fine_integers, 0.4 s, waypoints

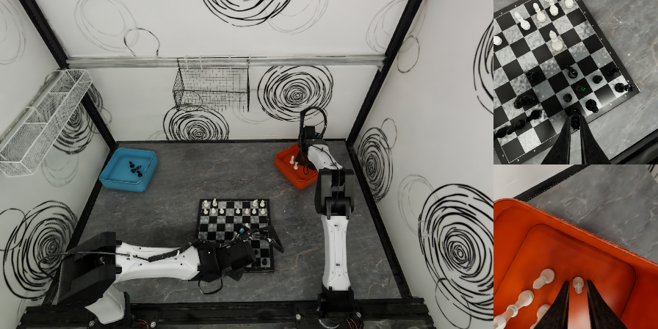R 588 -353 26, 43 -25 -87, -51 -86 0, 23. L 160 -30 61, 43 -25 -87, -51 -86 0, 13. Camera -135 -55 896, 64 -2 -77, -2 -100 0
58822,-35343,2616,28104,-7738,7463,2281,16031,-3020,6065,28105,-7712,7508,1291

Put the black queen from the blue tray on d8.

58802,-35343,2666,28105,-7723,7460,1776,16013,-3008,6060,28111,-7709,7495,2612
